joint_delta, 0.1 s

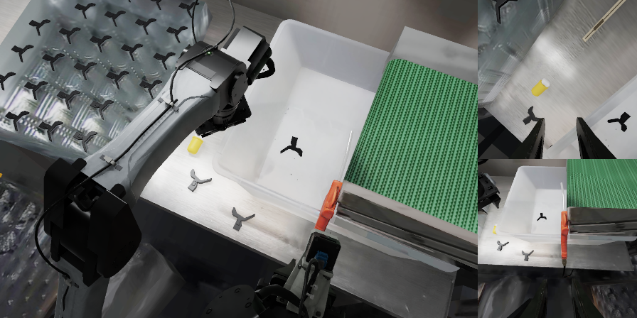R joints 57 69 68 -57 39 45, 241 -54 248, 76 0 -65, 1 -100 1, 29. L joints -11 127 119 -72 -15 -55, 470 183 125, 21 22 -95, 71 -70 -1, 39. Camera 151 0 781, 36 15 -92, 38 -93 0

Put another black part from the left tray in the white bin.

R500500500500500500501 L547442456480501449501
